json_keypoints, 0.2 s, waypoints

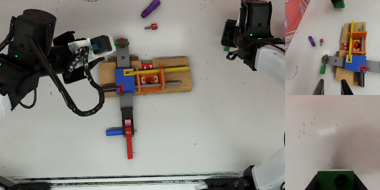R 445 -314 71, 64 -14 -75, -19 -98 1, 46. L 312 69 198, 41 -67 -62, -91 -25 -33, 23. Camera 0 0 854, 31 -5 -95, -3 -100 4
{"right": {"points": [367.5, -297.9, 160.8, 451.3, -282.2, 70.1, 438.5, -346.6, 70.9]}, "left": {"points": [262.8, 149.6, 272.1, 292.4, 64.0, 190.4, 331.4, 74.7, 204.7]}}

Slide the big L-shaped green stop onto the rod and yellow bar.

{"right": {"points": [312.2, -266.3, 166.2, 396.4, -260.5, 80.2, 395.4, -280.5, 80.3]}, "left": {"points": [262.7, 149.4, 271.9, 292.4, 63.9, 190.3, 331.4, 74.6, 204.5]}}
